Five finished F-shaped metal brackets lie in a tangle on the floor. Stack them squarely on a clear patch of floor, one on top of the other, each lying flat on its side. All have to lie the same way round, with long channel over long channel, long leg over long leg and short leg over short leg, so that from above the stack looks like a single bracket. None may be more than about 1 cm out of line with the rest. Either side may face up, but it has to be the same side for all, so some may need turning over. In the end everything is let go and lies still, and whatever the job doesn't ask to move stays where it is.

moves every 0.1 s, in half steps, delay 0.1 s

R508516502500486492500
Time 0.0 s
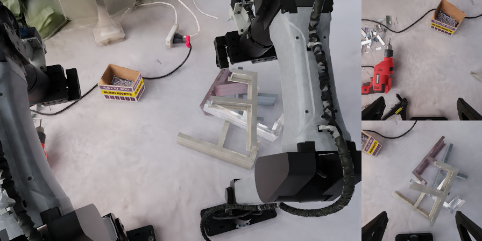C555 R532598362489588547597499524093 L432600333489588546597499525093

R516530502500470484500
R520538501498458477500
R518532500498448475500
R514524501500444475489
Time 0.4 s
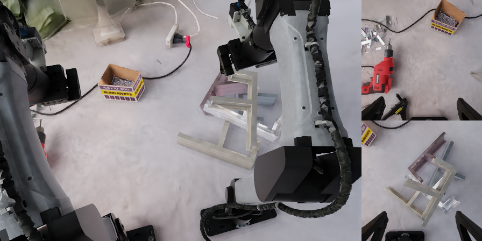C555 R536603362491590543594493534093 L432600333489588546597499525093

R512528501498442475489
R510536500494440476483
R510538502494440476489
R510540502491440477483
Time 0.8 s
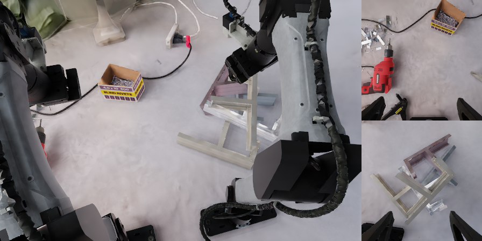C555 R539606362493591541582483554078 L432600333489588546597499525093

R508540502491440477488
R508540500491440479483
R508542500491440479489
R509544498491440479494
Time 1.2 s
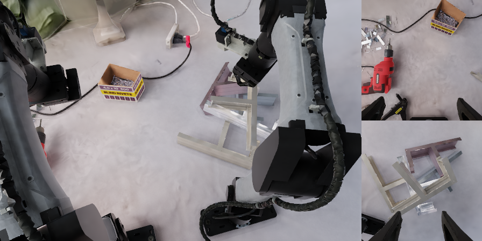C555 R541612363494594535560476576053 L432600333489588546597499525093

R509544498490440481500
R509544498488442481500
R511544499488444481500
R508544502490448483500
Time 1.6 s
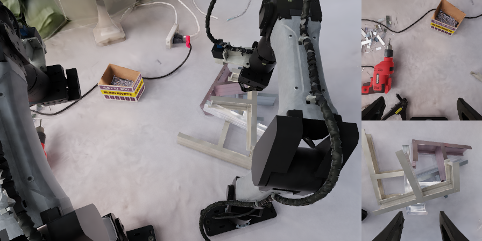C555 R543618363494595530538474589050 L432600333489588546597499525093

R508542502491454485500
R506532501494466490500
R505530497493476494500
R502526492490486498500
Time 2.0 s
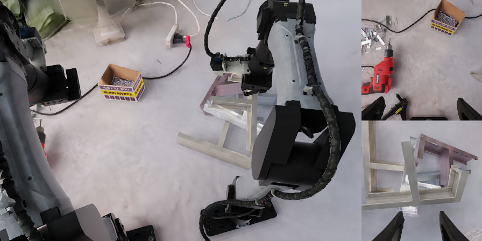C555 R544623365495596527515474596050 L432600333489588546597499525093

R501528488490490500500
R499530485488492499500
R500530484488492499500
R499528485488494499500
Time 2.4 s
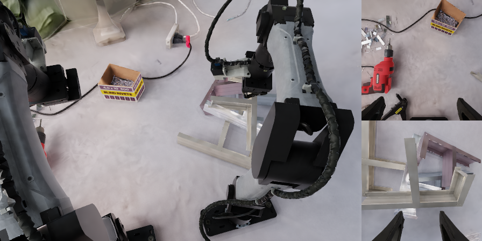C555 R544626364495597525510476596050 L432600333489588546597499525093

R499522487490494500500
R499518487490496500500
R499514487491496502500
R499514487491498502500
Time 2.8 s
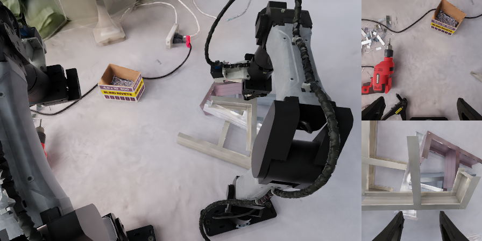C555 R545627364495597524509477597050 L432600333489588546597499525093

R497514487491498502500
R495514486491498502500
R495510486491498502500
R497506489494498500500
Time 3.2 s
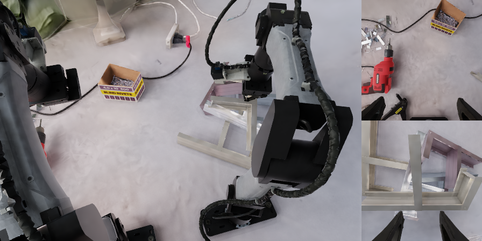C555 R545628364495597522508478597050 L432600333489588546597499525093

R498504493
R498502493
R499502496
hold
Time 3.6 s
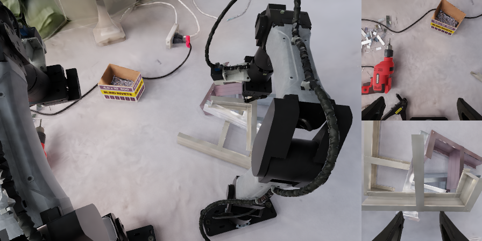C555 R545629363495598521508480598050 L432600333489588546597499525093

hold
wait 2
R501516515506502500500
R499532529510502500500
R499548529508502500500
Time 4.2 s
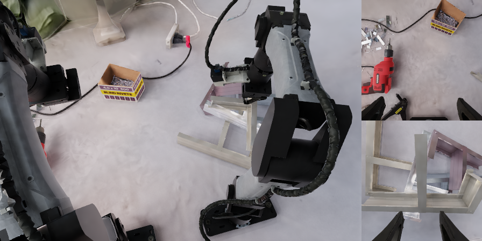C555 R545631362495598519508481598050 L432600333489588546597499525093

R497544530510500500500
R495536528508500500500
R496530526508500500500
R494524523508500500500
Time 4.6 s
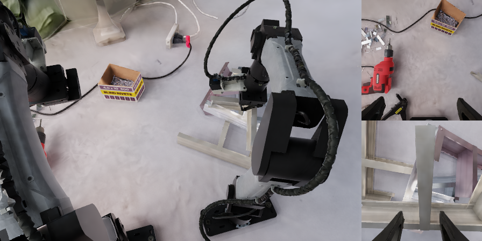C555 R545639364495598519508482598050 L432600333489588546597499525093

R493522519506502500500
R494518517
R496510516
R497508514504502501500
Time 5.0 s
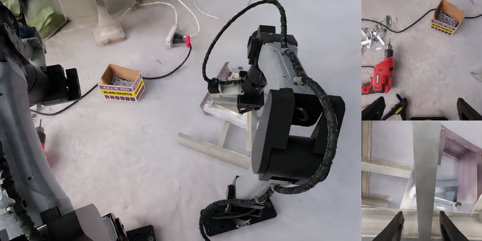C555 R544643364495598519507481598050 L432600333489588546597499525093

R496510509
R496514507500502500500
R495516505
R496508507
